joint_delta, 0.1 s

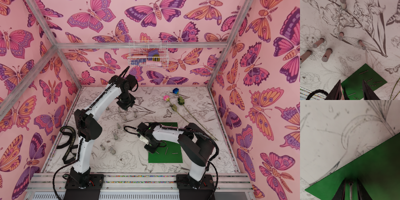R joints 52 101 57 -46 0 -2, 180 -76 15, 0 0 -100, 80 -60 0, 18. L joints -31 128 134 -90 -1 -75, 383 80 177, 8 -4 -100, 70 -71 9, 34. Camera -126 -62 882, 63 1 -78, 0 -100 -1

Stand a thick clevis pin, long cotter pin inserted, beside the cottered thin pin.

R499503496504498502501 L499448423509499649501
